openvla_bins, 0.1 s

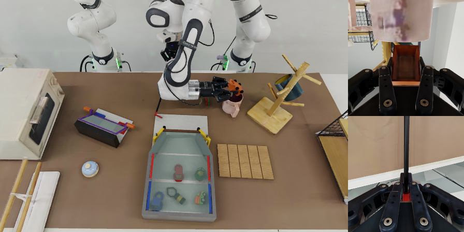R -14 -278 1232, -8 69 72, -98 -19 7, 9. L 276 -124 1007, 100 -4 7, -7 -82 57, 43. Camera 886, 1 -58 -82

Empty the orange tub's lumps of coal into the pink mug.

128 128 128 128 128 128 0 129 127 127 127 121 134 8
